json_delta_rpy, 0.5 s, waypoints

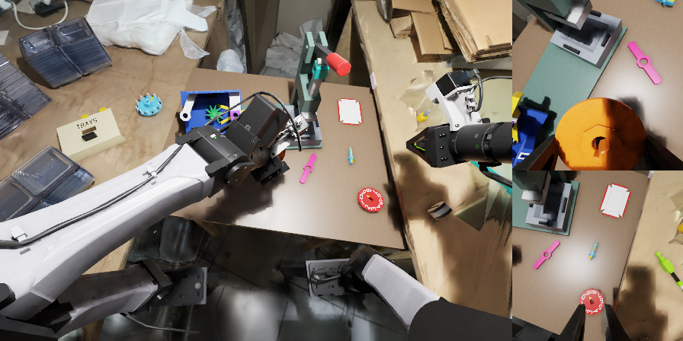R 242 -332 227, 51 9 -85, 18 -98 0, 19. L 283 -38 145, 49 -35 -80, -82 -50 -28, 77. Camera 32 10 599, 41 -4 -91, -6 -100 1

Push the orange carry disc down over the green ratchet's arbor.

{"right": {"position": {"x": 0.2, "y": 0.0, "z": 0.2}, "rotation": {"roll": 0.0, "pitch": -0.1, "yaw": 0.0}}, "left": {"position": {"x": 35.1, "y": 87.0, "z": 38.0}, "rotation": {"roll": -10.5, "pitch": -14.3, "yaw": 17.0}, "grip": 0.39}}
